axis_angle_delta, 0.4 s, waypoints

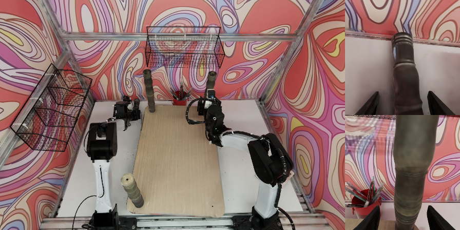R 531 -134 237, 100 -4 -3, -4 -100 5, 65. L 620 283 28, 80 -16 -57, -4 -97 22, 64. Camera -112 61 894, 63 -2 -78, -2 -100 1

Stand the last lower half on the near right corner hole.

right position: -5.5 1.5 4.3; rotation: 0.33 -0.05 0.94 18.2; gripper: 6.6
left position: 2.3 -0.7 -1.2; rotation: 0.47 -0.60 -0.64 5.0; gripper: 6.6
